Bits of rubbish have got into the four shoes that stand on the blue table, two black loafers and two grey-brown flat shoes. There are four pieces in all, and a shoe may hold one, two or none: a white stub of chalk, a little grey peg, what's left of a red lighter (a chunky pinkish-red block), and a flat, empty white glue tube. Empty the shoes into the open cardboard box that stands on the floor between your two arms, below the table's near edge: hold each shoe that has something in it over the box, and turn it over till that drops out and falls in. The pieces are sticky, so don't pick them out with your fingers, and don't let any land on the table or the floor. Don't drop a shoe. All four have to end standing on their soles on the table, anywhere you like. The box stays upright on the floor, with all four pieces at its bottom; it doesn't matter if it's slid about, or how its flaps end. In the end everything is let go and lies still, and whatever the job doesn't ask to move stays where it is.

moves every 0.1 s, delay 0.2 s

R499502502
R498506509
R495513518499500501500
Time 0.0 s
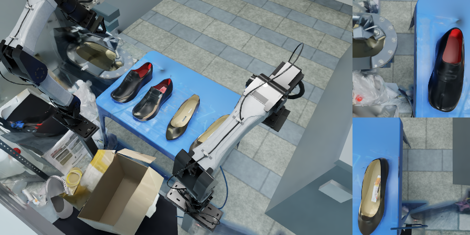C557 R569662356525589539583502444092 L425660455529587539582498443092

R489522528497500502500
R484530535496501503500
R478536540495503503500
R470541543496504502500
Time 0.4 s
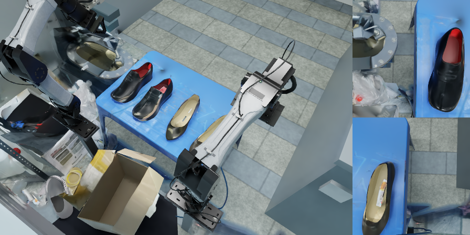C557 R565667365522589540585503447092 L425660455529587539582498443092

R462544543496505500500
R454546540497506499500
R449547536498507498500
R445547529499508497500
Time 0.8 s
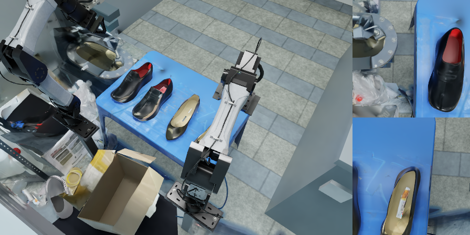C557 R551681382520590538587502450092 L425660455529587539582498443092

R443546522500508496500
R444543514502508496500
R449538508504508496500
R455533502504507496500
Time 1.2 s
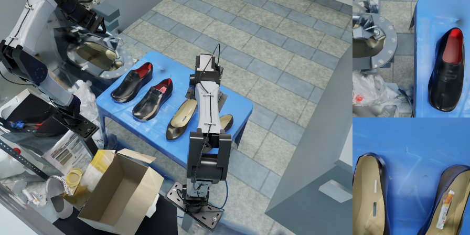C557 R529696393522589539587500451092 L425660455529587539582498443092

R463527499504507496500
R473521497504506496500
R486513498504506497500
R497507498502505497500
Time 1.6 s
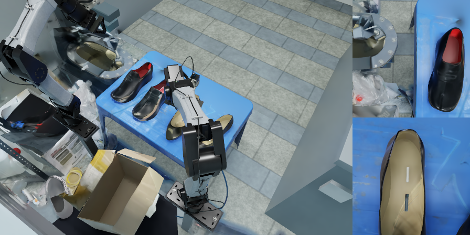C557 R512706393524588542587500450092 L425660455529587539582498443092

R503503499501504497500
R503503499501503498500
R502503499
R502503499
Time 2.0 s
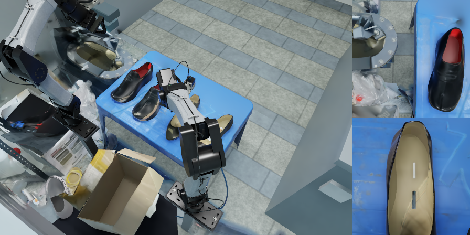C557 R511707393526587543585501447092 L425660455529587539582498443092

R501502499
R501502499
hold
hold
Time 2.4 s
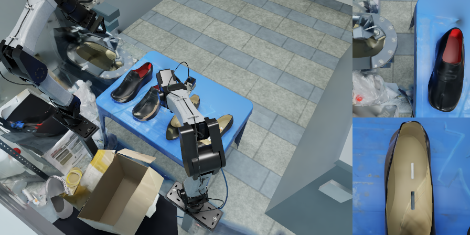C557 R511707393527586543584500446092 L425660455529587539582498443092

hold
hold
hold
R500509503502499498500
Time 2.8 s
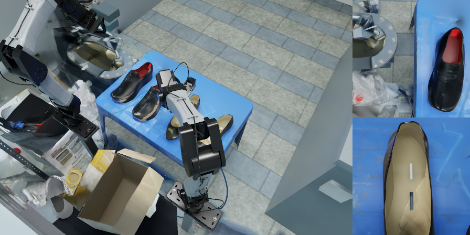C557 R512708393528586543584500446092 L425660455529587539582498443092

R501518506505500497500
R503531504505500495500
R505538503504500493500
R505531500502500494500
R505527498501500495500
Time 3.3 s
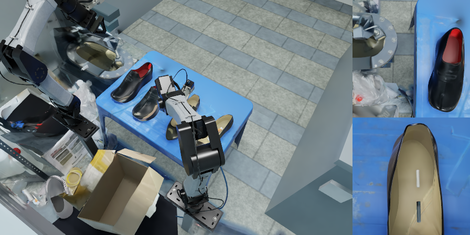C557 R511716396530581551584503446092 L425660455529587539582498443092

R504521500502499496500
R503521500501499496500
R503520499499499496500
R502513499499499497500
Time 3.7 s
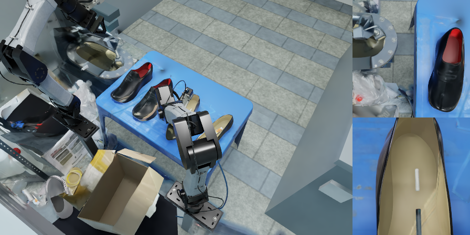C557 R512725396533578553583502445092 L425660455529587539582498443092

R502510499
R501508500
R501509500
R501509499
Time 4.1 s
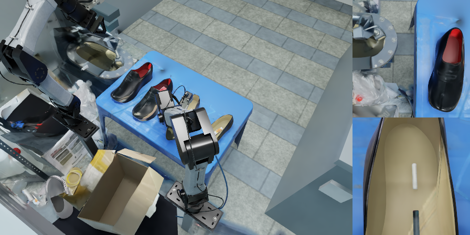C557 R513730396534578553583501445092 L425660455529587539582498443092

R501508499
R501508499
R500506500
R500504500
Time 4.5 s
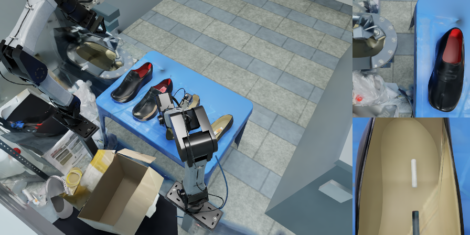C557 R513733396534578553583501445092 L425660455529587539582498443092

hold
hold
hold
R500499500500498498460
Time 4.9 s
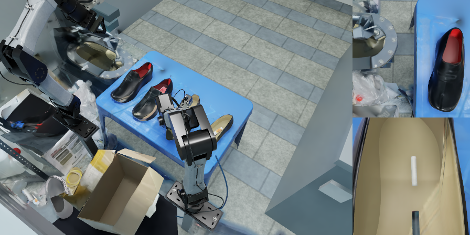C557 R513734396535578552583500445092 L425660455529587539582498443092

R501500500500498498460
R501500499500499499460
R501500500500499499460
R501500499500499499460
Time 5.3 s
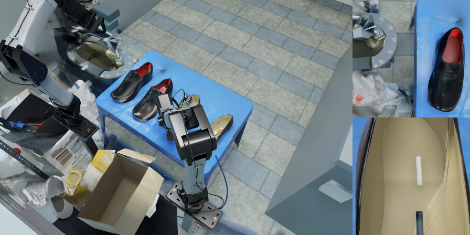C557 R513734396535577553584500445071 L425660455529587539582498443092

R501500499500499500460
hold
hold
hold
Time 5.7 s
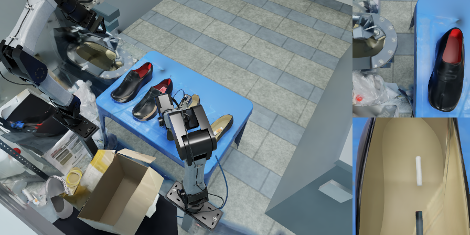C557 R513734396535577553584500446071 L425660455529587539582498443092

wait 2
R498489499498501501490
R497478498496502502490
R490459499494503506490
R481442506495505511490
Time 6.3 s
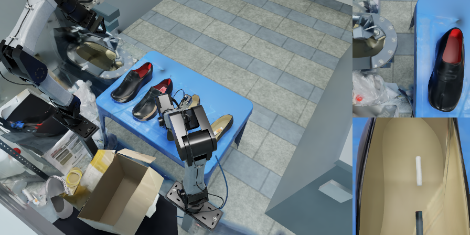C557 R514733393536579549584495446071 L425660455529587539582498443092

R466432508498507517490
R454425512501509520490
R461442514506508517490
R456451508505509518490
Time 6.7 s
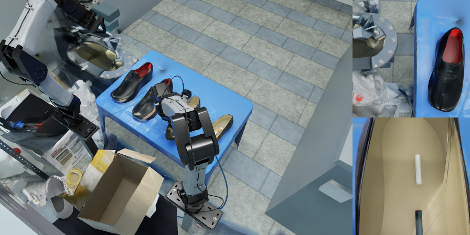C557 R507717388531590530583489446071 L425660455529587539582498443092

R452456495500509518490
R446459493499509518490
R446466496501509518490
R451475493499509516490
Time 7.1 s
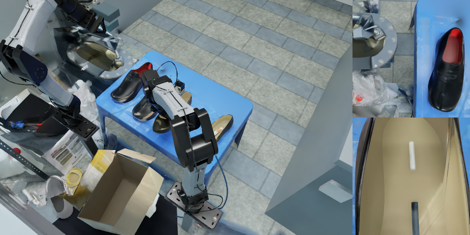C557 R496706384522594525583495444071 L425660455529587539582498443092

R465483496500508512490
R464483496501507512490
R462482492500506511490
R455480487499505512490
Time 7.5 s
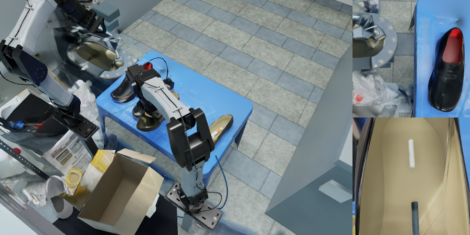C557 R485702380514597521581501441071 L425660455529587539582498443092

R464483493500506511490
R465485492500506511490
R464486488499506511490
R456484483498505512490
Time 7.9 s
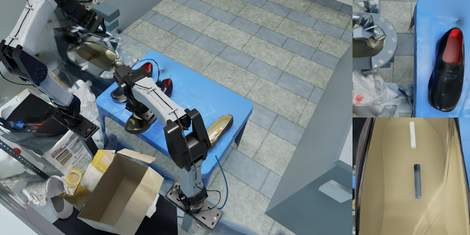C557 R475699375507598517580505441071 L425660455529587539582498443092

R465485489499505511490
R465486487498506511490
R464487484498506511490
R457486478497505512490
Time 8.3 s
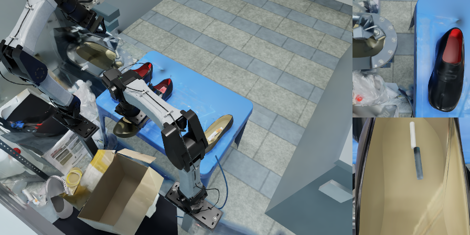C557 R466697369500599514580508440071 L425660455529587539582498443092

R466487485498504510490
R467488484497505511490
R465488481497505511490
R459488474496504513490
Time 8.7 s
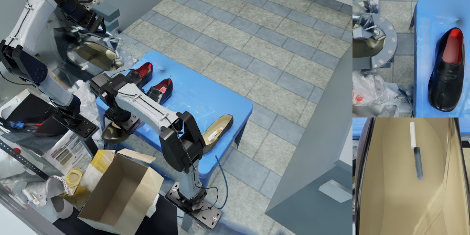C557 R457696362494599511579511440071 L425660455529587539582498443092

R466488481497504511490
R466488481496505512490
R465488478496505513490
R459487472495504514490
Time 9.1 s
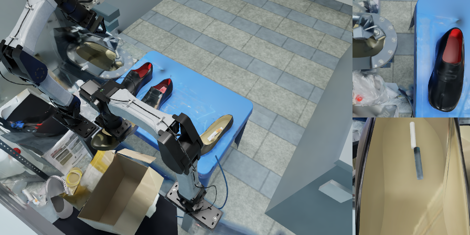C557 R449696354488599507579513440071 L425660455529587539582498443092

R469488477495504511490
R471490475494504511490
R469490473494504513490
R465492465492503514490
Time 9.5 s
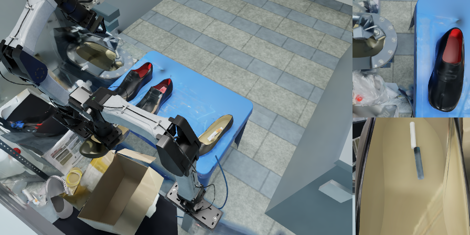C557 R440695347480598503578518440071 L425660455529587539582498443092

R476491472493503511490
R477488471492503512490
R475487468492503514490
R472486463492502515490
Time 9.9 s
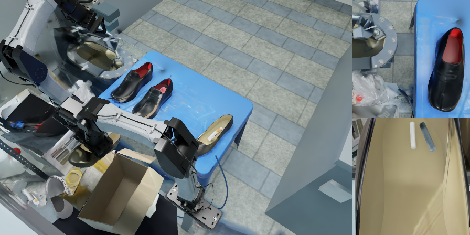C557 R432697339472596499577521440071 L425660455529587539582498443092

R478484468492502513490
R483483473492503512490
R485483477493503511490
R485483477493502511490
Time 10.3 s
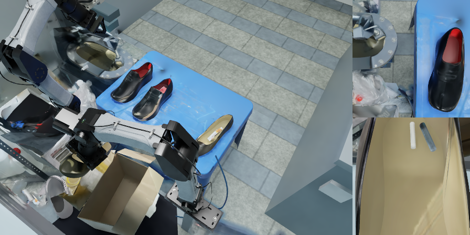C557 R426699330464593493575525439071 L425660455529587539582498443092

R486482478493501510490
R487482481494502510490
R488482484494502509490
R489482485495502509490
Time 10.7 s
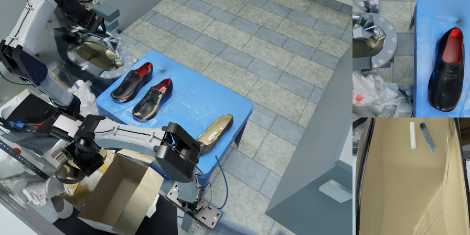C557 R423699325459591490574527439071 L425660455529587539582498443092

R490482486495501509490
R490481486495501509490
R490481486495501508490
R491480489495501508490
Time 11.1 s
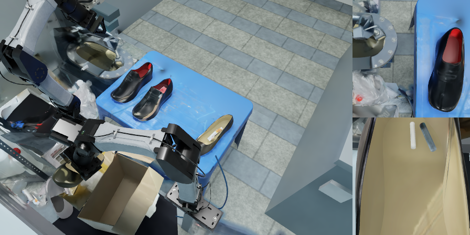C557 R422700322457589489574528438071 L425660455529587539582498443092

R493480491496501507490
R493480493496501507490
R493480494497502507490
R494480494497502507490
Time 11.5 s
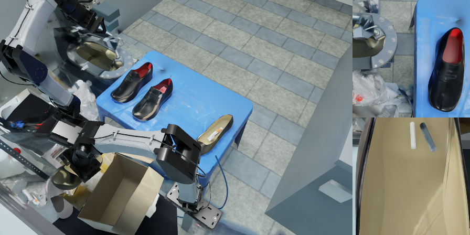C557 R421700321456589487573528438071 L425660455529587539582498443092

R494480494497501506490
R495483494497501505490
R495488496498500504490
R495491499
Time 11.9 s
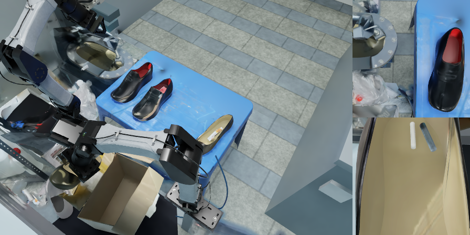C557 R420697319453587486572529436071 L425660455529587539582498443092

R496492501
R496493501
R497494501
R498497501
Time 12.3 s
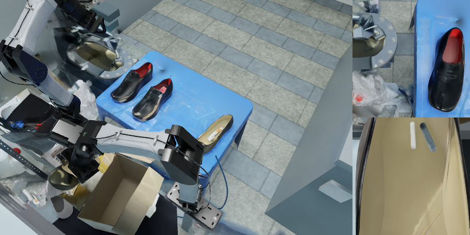C557 R420696319451586485571529436071 L425660455529587539582498443092

R499499501
hold
hold
hold
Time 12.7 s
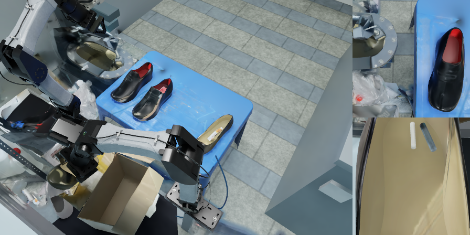C557 R419695319451586485571530436071 L425660455529587539582498443092

R500502498505500504490
R500503495510499508490
R506510491514500510490
R511519491516502509490
R512525495517504509490
R512527499518506509490
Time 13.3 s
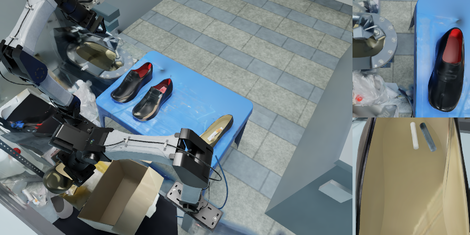C557 R416691315434575493565551443071 L425660455529587539582498443092

R511527502517508510490
R511526504517510511490
R511526506515512512490
R511526508514513512490
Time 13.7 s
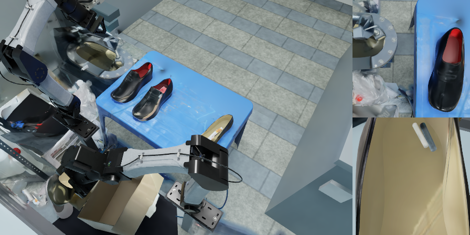C557 R416693311419558505549573452071 L425660455529587539582498443092

R511526510512515512490
R512526511511516512490
R513525512509517512490
R513530513507518511490
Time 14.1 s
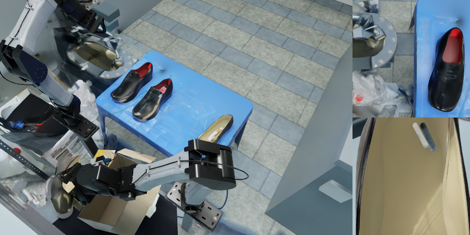C557 R415692309407533518523587457071 L425660455529587539582498443092

R513533514505519509490
R513532514503519508490
R513524515501519509490
R514518516499519509490
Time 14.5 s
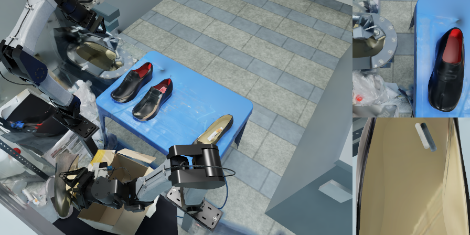C557 R416691310405507531493591459071 L425660455529587539582498443092

R514508516498518509490
R514499516496517510490
R514485515495516511490
R512475514494515512490
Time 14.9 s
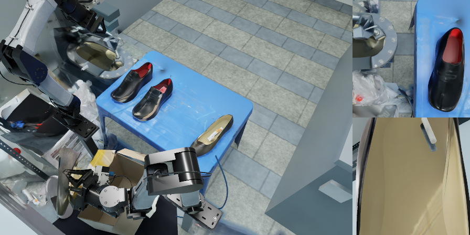C557 R418685312411487545467584458071 L425660455529587539582498443092

R511460513493513515490
R512446512492512518490
R514438512491510520490
R515438511491509520490
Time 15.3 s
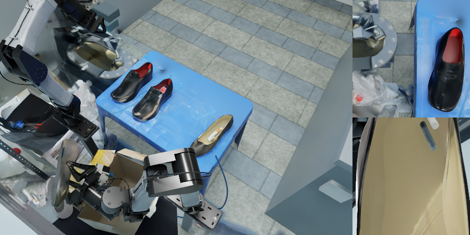C557 R421671315421476557446573457071 L425660455529587539582498443092

R516440510491507520490
R515440508492505519490
R516440507494503519490
R516438505495501519490
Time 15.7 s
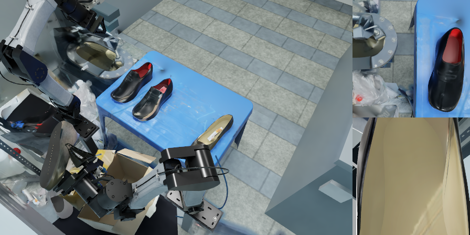C557 R426647318435462566426550456071 L425660455529587539582498443092

R514439503497500519490
R513438503499499519490
R512438501501499518490
R511436500502499519490
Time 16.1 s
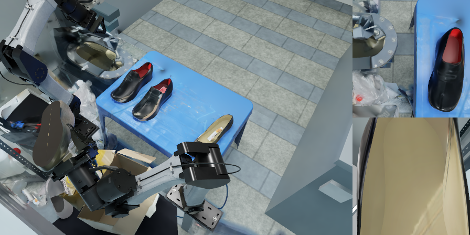C557 R433621321449450570414522454071 L425660455529587539582498443092

R510437498506498519490
R508439496509498518490
R498465495510499508490
R489488493509499501490
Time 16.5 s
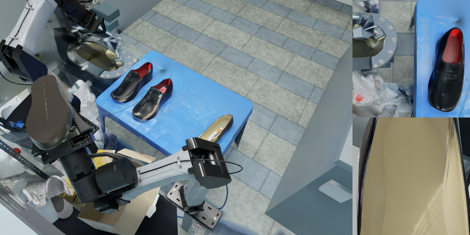C557 R440600322462441571412500453071 L425660455529587539582498443092

R481505493508500495490
R481507493507500495490
R481508494506500495490
R482507494506500495490
